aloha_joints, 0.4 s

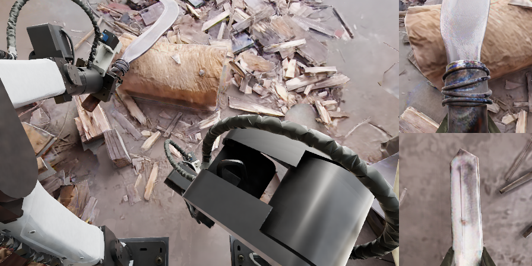R joints 53 111 21 9 7 30, 144 -15 50, 19 4 -98, 38 -92 4, 25. L joints 15 110 58 -7 24 41, 427 215 183, 56 -27 -78, -51 -86 -7, 29. Camera 63 11 725, 36 -3 -93, -3 -100 2
[0.262, 1.913, 1.006, -0.124, 0.422, 0.710, 0.31, 0.923, 1.935, 0.362, 0.153, 0.127, 0.520, 0.26]

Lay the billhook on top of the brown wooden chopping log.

[0.270, 2.011, 0.989, -0.069, 0.533, 0.742, 0.00, 0.940, 2.183, 0.400, 0.435, 0.163, 0.594, 0.00]
